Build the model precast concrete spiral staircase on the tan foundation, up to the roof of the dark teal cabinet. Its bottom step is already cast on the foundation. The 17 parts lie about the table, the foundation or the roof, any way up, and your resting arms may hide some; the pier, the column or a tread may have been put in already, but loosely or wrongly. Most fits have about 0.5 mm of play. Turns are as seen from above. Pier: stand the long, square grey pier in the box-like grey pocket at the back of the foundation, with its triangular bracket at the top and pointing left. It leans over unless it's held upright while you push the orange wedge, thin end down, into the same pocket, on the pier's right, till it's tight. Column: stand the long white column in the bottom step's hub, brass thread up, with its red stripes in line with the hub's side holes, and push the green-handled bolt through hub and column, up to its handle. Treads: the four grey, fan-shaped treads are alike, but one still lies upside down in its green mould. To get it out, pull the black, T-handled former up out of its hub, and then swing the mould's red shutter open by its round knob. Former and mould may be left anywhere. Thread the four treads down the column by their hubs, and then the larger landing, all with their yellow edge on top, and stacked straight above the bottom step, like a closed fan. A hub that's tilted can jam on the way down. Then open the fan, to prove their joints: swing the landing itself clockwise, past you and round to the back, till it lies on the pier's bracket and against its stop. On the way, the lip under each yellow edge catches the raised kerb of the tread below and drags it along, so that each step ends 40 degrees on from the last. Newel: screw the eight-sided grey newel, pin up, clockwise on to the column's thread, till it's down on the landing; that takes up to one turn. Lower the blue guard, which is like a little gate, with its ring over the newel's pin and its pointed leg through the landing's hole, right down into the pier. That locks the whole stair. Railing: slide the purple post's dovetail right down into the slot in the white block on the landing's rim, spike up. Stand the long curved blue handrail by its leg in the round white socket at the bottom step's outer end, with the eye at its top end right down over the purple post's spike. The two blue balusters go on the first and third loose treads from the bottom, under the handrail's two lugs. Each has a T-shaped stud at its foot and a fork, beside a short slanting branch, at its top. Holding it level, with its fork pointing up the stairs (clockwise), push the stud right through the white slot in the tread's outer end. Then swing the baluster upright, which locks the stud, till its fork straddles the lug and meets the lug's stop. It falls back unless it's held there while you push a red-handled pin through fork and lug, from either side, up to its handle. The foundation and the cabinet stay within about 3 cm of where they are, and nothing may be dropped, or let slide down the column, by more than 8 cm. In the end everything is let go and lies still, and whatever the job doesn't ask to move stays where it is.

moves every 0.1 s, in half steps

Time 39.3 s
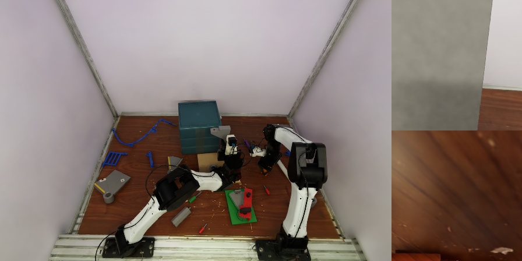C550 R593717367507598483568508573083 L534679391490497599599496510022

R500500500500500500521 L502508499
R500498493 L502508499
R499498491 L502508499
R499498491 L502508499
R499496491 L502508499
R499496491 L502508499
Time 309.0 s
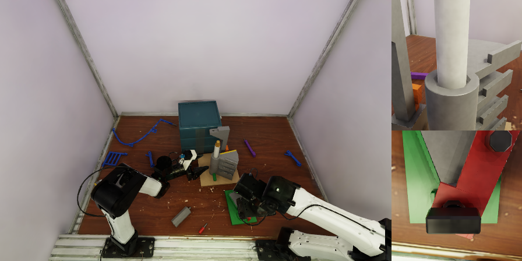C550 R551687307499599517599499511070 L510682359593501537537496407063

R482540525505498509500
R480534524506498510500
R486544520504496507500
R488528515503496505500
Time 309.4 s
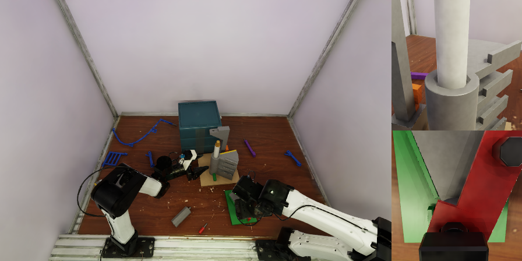C550 R550694308498598518599500510070 L510682359593501537537496407063

R488522515503496505500
R488518515503498505500
R493522511
R495520510
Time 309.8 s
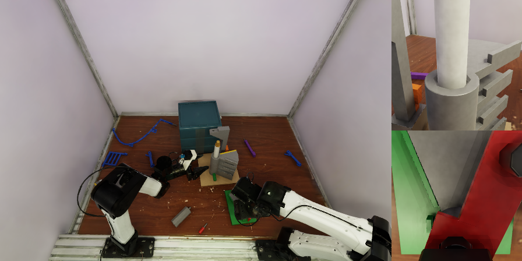C550 R550698309498598518599500510070 L510682359593501537537496407063

R493512511
R495510510501498502500
R497512507
R500516504498498501500
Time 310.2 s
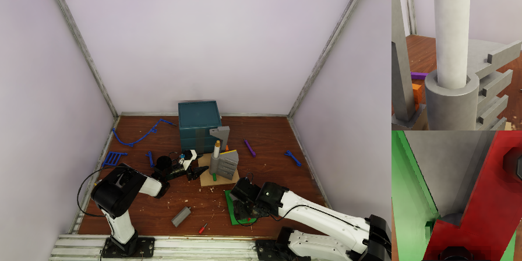C550 R550700309498598518599500510070 L510682359593501537537496407063

R502516503
R499508506
R494502506
R494500506
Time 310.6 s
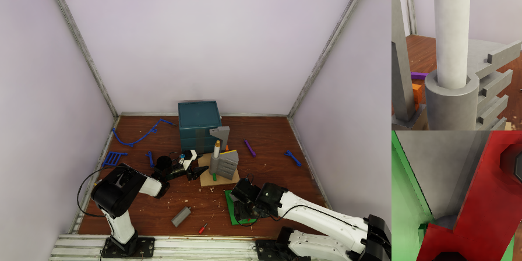C550 R550702309499598517600500510070 L510682359593501537537496407063

R496500505
R496500505
R496500505
hold
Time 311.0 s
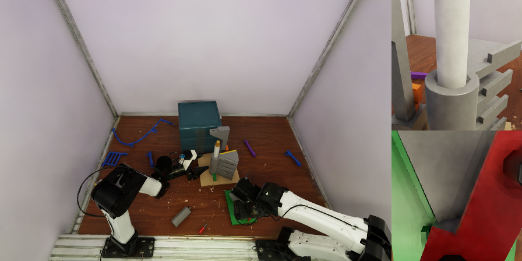C550 R550702310497598518599501511070 L510682359593501537537496407063

hold
hold
hold
hold
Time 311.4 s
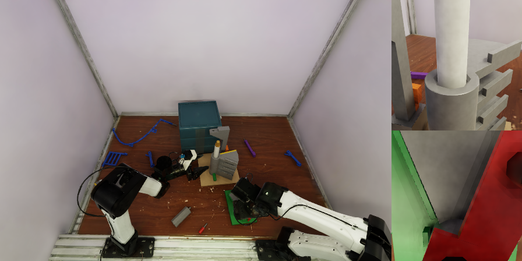C550 R550702310497598517599501511070 L510682359593501537537496407063

R500500500499500498460
R502500499499500498460
R500498500500500500460
R500498500502500499460
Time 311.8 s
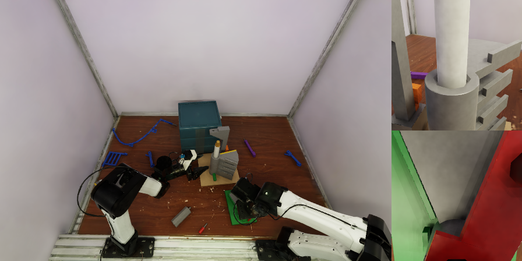C550 R550702310497598517599501511043 L510682359593501537537496407063

R500498500502500499460
R500498500500500500460
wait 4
R505484497499500498490
R510470494497500495490
R510454494
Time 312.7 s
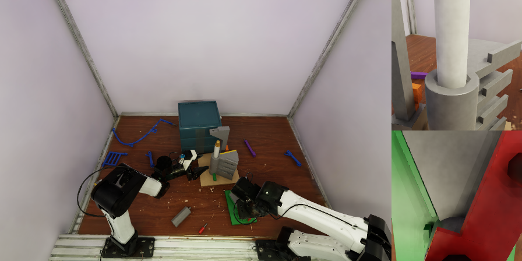C550 R550700310498599517599501511043 L510682359593501537537496407063

R509446492
R509446492
R510446494
R515448493
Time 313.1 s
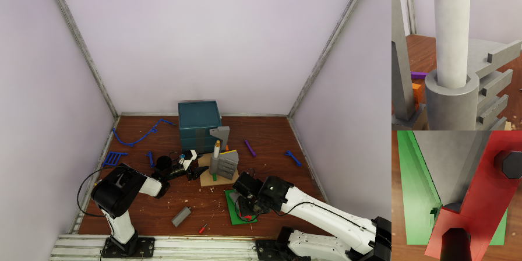C550 R550691310498599517599500511043 L510682359593501537537496407063

R516448492497498495490
R529452494496494493490
R543454497494492494490
R567460499493492493490
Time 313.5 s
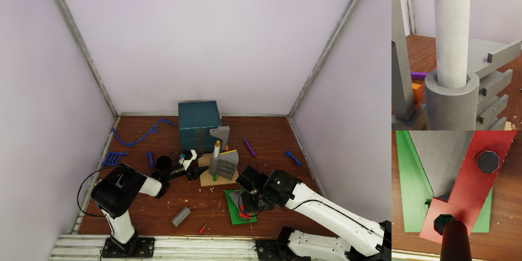C550 R553684311499599516599499511043 L510682359593501537537496407063

R580462496491488494490
R587464493491486496490
R589466492490482499490
R562476490491480501490
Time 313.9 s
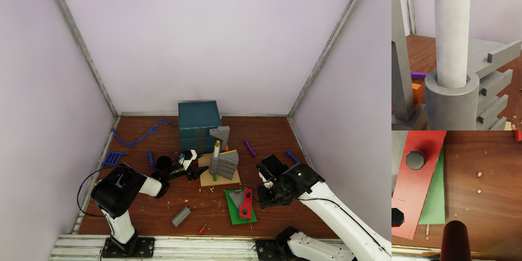C550 R568679313502599513600497509043 L510682359593501537537496407063

R558480488492478502490
R556484489493478504490
R571486489496484505490
R571490489499482506490
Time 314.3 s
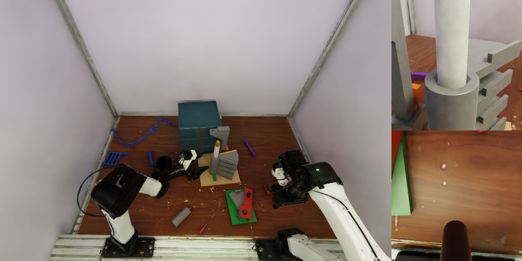C550 R580678313502600510600497509043 L510682359593501537537496407063

R564500486501478506490
R562510486504478507490
R558524481506476506490
R558536481508476505490
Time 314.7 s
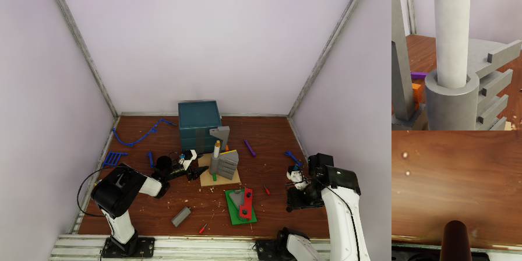C550 R593680309500600510600499508043 L510682359593501537537496407063

R556542484509476504490
R558544490513476502490
R542534500514476501490
R543536502515480498490
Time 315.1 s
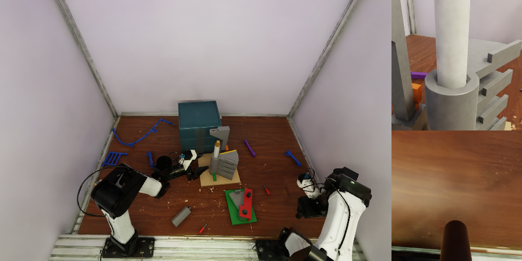C550 R604686305500599512599499510043 L510682359593501537537496407063

R547540500515484498490
R549546496513488499490
R543544497512490500490
R531538504512490500490
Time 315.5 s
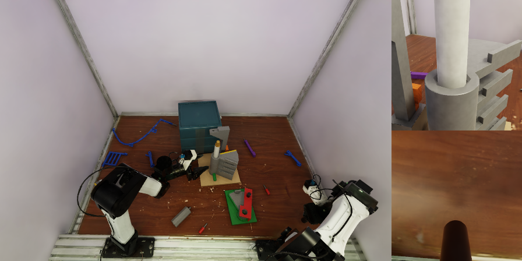C550 R611693302501599514599498510043 L510682359593501537537496407063

R523534507511492498490
R516530507509494499490
R510522508508496502490
R501518506507498503490
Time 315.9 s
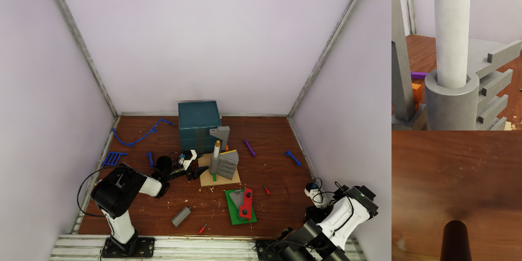C550 R615697302502599516599496511043 L510682359593501537537496407063

R494518506506498506490
R489520505504498507490
R486522504505500509490
R485522502505502509490
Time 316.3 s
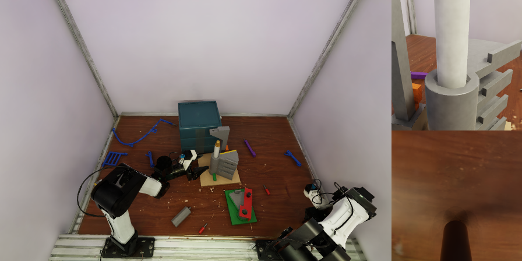C550 R615700301501599515599498511043 L510682359593501537537496407063

R488518503504502507490
R489512505504500507490
R491506505506500506490
R490506506506500506490
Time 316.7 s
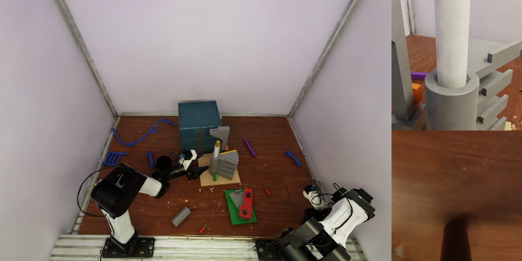C550 R614701301500599515599498511043 L510682359593501537537496407063

R490504506506500506490
R490504506506500506490
R490504504505500504490
R492502502
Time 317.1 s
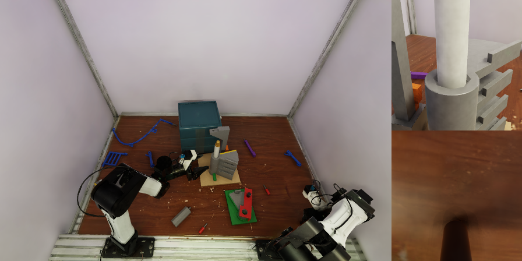C550 R613702302498599517599500510043 L510682359593501537537496407063

R497500502
R499498503
hold
hold
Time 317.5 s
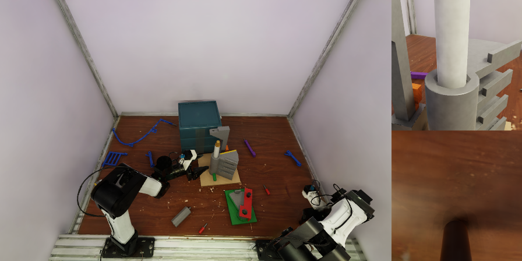C550 R613702302498598518599501511043 L510682359593501537537496407063

hold
hold
R503504501
R503506501
R502510499
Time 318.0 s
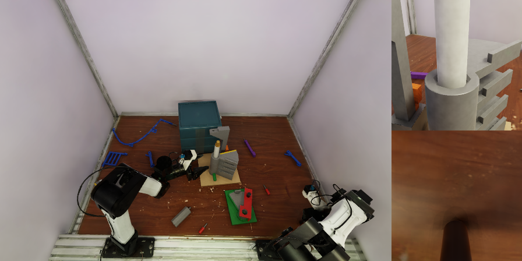C550 R613702302498598518599500511043 L510682359593501537537496407063

R499512498
R499510498
R500506500
hold
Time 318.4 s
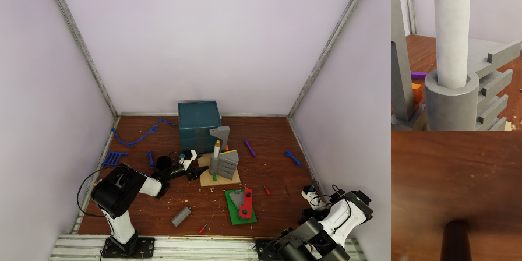C550 R613703302498598518599500511043 L510682359593501537537496407063

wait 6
R500500500
hold
hold
hold
R500500500500500500524
R500500500500500500524
R500500500500500500522
hold
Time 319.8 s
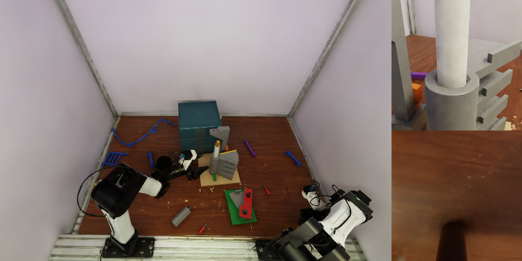C550 R613703302499598518599499511066 L510682359593501537537496407063

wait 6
R491478489498500504500
R482458483495498508500
R480440486495496503500
R484432493496492498500
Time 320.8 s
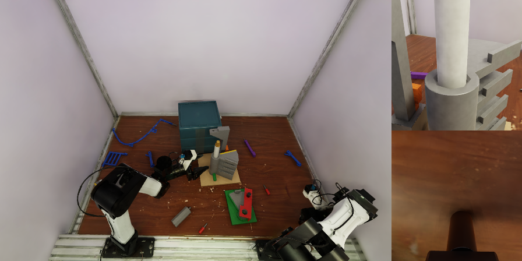C550 R612698301497598517599502511066 L510682359593501537537496407063

R472446501494486494500
R464460503490482495500
R453468508487478494500
R452468510487480490500
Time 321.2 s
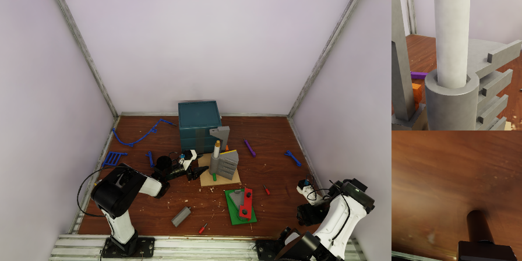C550 R606692304497599513597500525066 L510682359593501537537496407063

R450466514487478487500
R451466516487478487500
R452466518489480486472
R453468519489480486472
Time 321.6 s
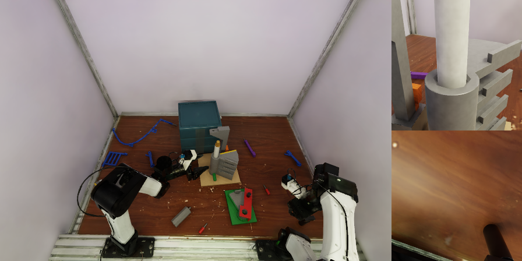C550 R595688308500600508589497545046 L510682359593501537537496407063

R448472522488476484485
R446472526490474483500
R443474530490472483500
R441476534491470482500
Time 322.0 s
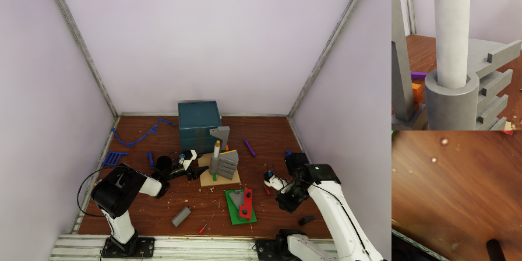C550 R584684313504600501576496565039 L510682359593501537537496407063

R440480537491468482500
R439480538492464484500
R437482539492462484500
R435486540492460484500
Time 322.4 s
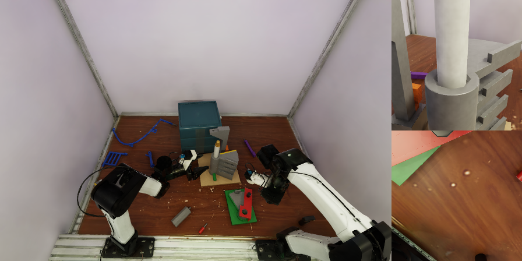C550 R571683319511599495557498582039 L510682359593501537537496407063

R434490538492460484500
R442492536493462485500
R458492528495470489500
R468492524496474490500
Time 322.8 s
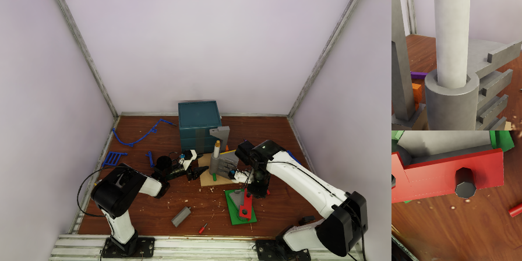C550 R560683324517598493541499591039 L510682359593501537537496407063

R474492518496476490500
R475494517496476490500
R481496514496480490500
R487496513498482492500
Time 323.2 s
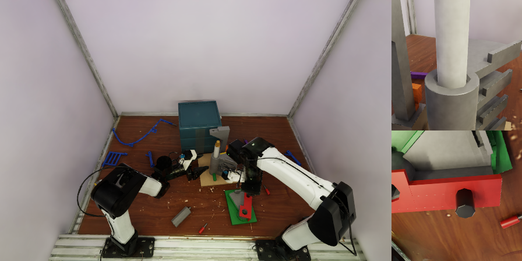C550 R555683327520598492533501595039 L510682359593501537537496407063

R492494510499486494500
R492494510499486494500
R492494510499486494500
R488496512499486494500
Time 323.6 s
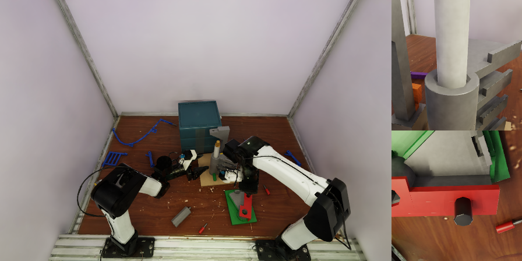C550 R553683328521597492528502596039 L510682359593501537537496407063

R492496510499488494500
R495494508501490494500
R500492504501492494500
R503492505501494494500
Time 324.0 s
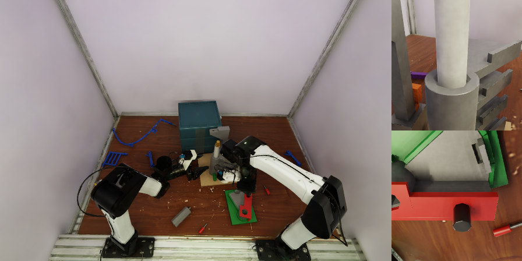C550 R552684328522597492526502597039 L510682359593501537537496407063

R505492504501494494500
R505494504501494494500
R505494504500496496500
R504496502
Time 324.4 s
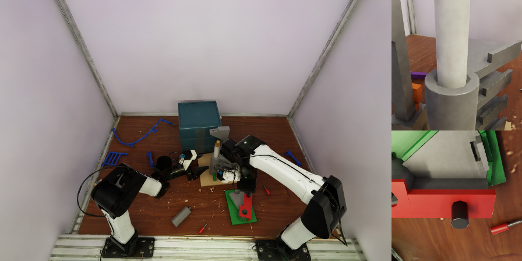C550 R552683329523597493525501597039 L510682359593501537537496407063

R501496502
hold
hold
hold
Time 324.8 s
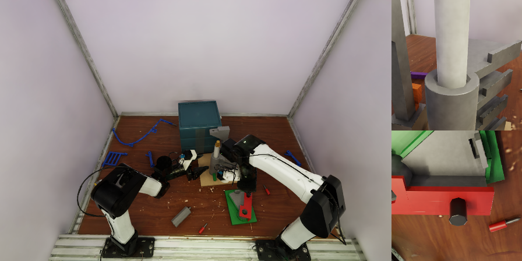C550 R552683329524597493524501597039 L510682359593501537537496407063

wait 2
R502528508505498504500
R505554516509498506500
R504554514509500506500
R506550513509500506500
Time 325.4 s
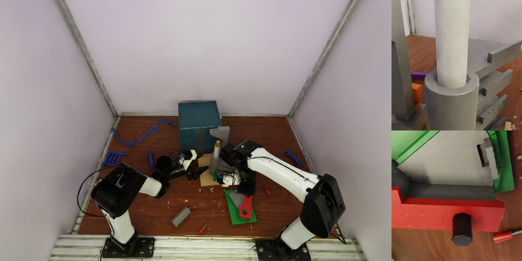C550 R553690328525596492522502598039 L510682359593501537537496407063

R505542516511502507500
R512546509509502506500
R508532509509502506500
R506524510509502506500
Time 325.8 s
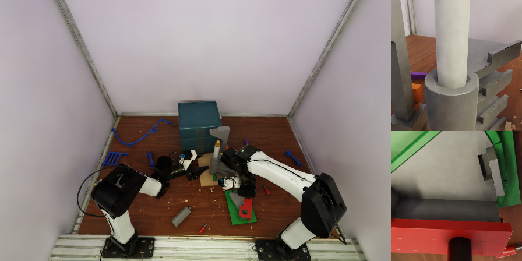C550 R555696328525597492522502598039 L510682359593501537537496407063

R505520509509502506500
R509522504508502505500
R511520503507502503500
R508512505507502503500
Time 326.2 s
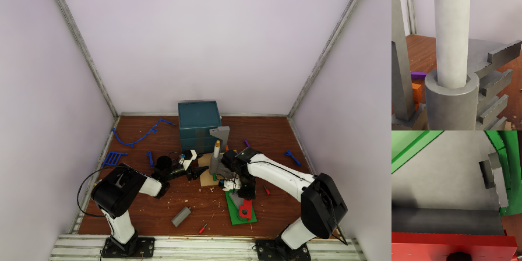C550 R556699328525597493522502598039 L510682359593501537537496407063

R508510505505504504500
R508512502505504504500
R512516497502504503500
R512516497
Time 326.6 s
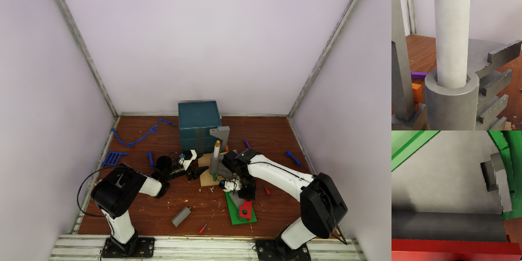C550 R557701328525596492522502598039 L510682359593501537537496407063

R507510500
R504504502505502504500
R502502503505502504500
R504502502505502504500
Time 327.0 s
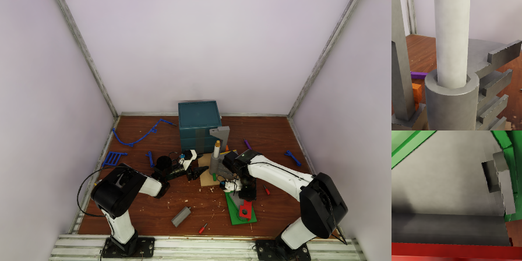C550 R557702328525596492522502598039 L510682359593501537537496407063

R504500502505502504500
hold
hold
hold
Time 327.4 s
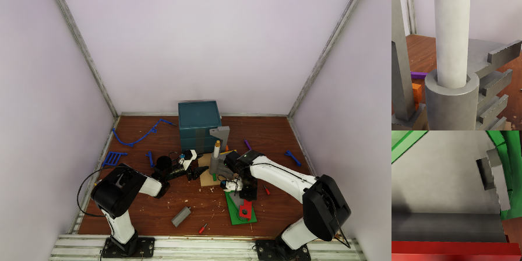C550 R558702328524597494523500597039 L510682359593501537537496407063

hold
hold
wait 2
R499500498499502498495
R499500498499500498495
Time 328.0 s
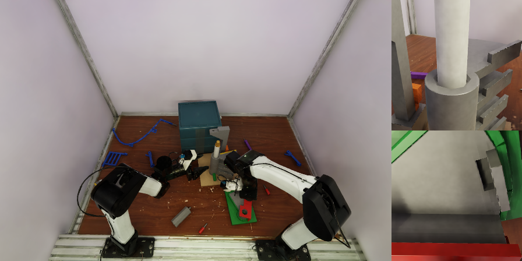C550 R558702328524597494523500597035 L510682359593501537537496407063

R499500498499500498494
R499500498500502500494
R499500498500502500494
R500500500500502500494
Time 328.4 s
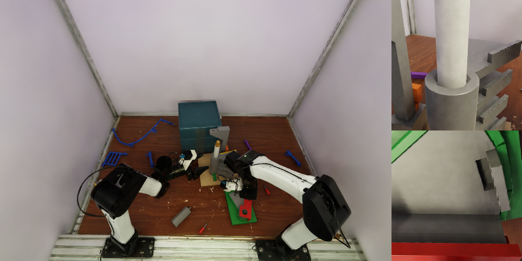C550 R558702328524597494523500597027 L510682359593501537537496407063

R500500500499500498494
R502500499499500498494
R500500500500500500494
R502500499500502500494
